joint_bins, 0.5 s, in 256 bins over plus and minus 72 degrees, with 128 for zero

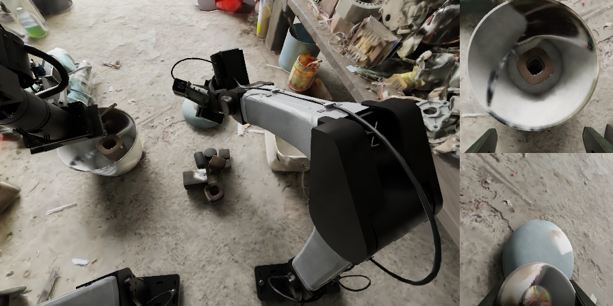R joints 20 107 74 -10 -15 -54, 467 22 137, 59 48 -65, 81 -32 50, 54. L joints 16 84 78 -62 0 0, 322 280 199, 36 11 -93, 28 -96 0, 80. Camera 60 -10 557, 48 -8 -87, -8 -100 4

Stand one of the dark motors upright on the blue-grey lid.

130 149 147 151 144 185 36 128 128 128 128 128 128 220
